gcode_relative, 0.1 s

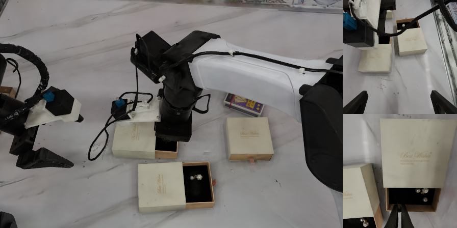R 260 44 64, -2 16 -99, 100 4 -1, 7. L 198 215 131, 4 -73 -68, -100 -3 -2, 92. Camera -111 9 707, 55 4 -83, 8 -100 1

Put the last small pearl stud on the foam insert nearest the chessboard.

T1 G91 G1 X0.5 Y0.1 Z-4.7 A0.0 B0.0 C0.0 S3.8
T2 G91 G1 X0.0 Y0.0 Z0.0 A0.0 B0.0 C0.0 S93.6
